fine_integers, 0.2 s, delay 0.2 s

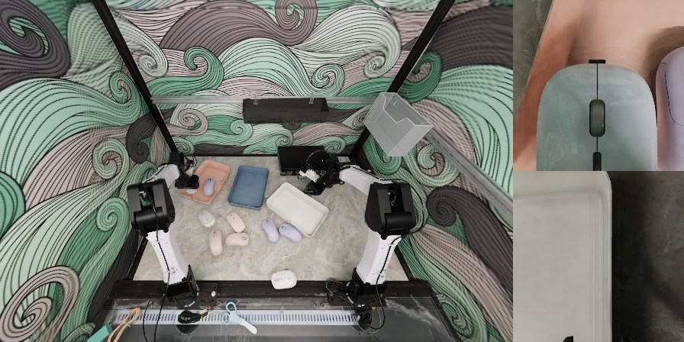R 420 -198 80, 17 47 -86, 73 -65 -22, 28. L 465 399 60, 34 -1 -94, -4 -100 0, 55. Camera -60 56 796, 65 0 -76, 0 -100 0
41986,-19781,7969,-25001,-10433,-4874,2780,46476,39950,6025,30868,-544,5436,5486

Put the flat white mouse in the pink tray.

42342,-19778,4367,-24953,-10426,-4738,2824,46080,40026,3701,30962,-312,5275,4480
